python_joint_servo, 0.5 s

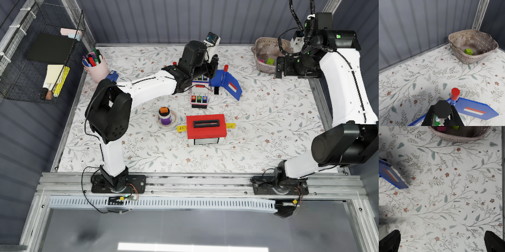R joints 0 84 94 -75 1 1, 327 -313 254, 42 -2 -91, -3 -100 0, 90. L joints -41 107 81 3 -4 -2, 436 -60 215, 74 -55 -39, -60 -80 0, 14. Camera -196 23 840, 47 2 -88, 1 -100 -1
right.servo_j([-0.007, 1.468, 1.635, -1.309, 0.020, 0.013])
right.gripper.move(0.090)
left.servo_j([-0.717, 1.873, 1.413, 0.060, -0.064, -0.041])
left.gripper.move(0.014)

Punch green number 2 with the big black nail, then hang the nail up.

right.gripper.move(0.091)
left.servo_j([-0.715, 1.866, 1.382, 0.142, -0.102, -0.066])
left.gripper.move(0.000)
